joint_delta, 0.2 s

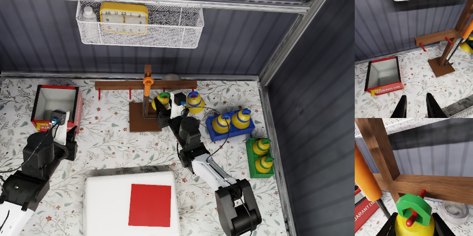R joints 19 108 65 38 -5 10, 527 -98 228, 91 42 -9, 39 -90 -19, 47. L joints -19 72 72 -29 -4 1, 379 190 319, 85 -23 -47, -27 -96 -2, 28. Camera 2 -2 1205, 42 -13 -90, -6 -99 12

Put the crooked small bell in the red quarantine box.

R508474480488515500454 L448563562464500498499
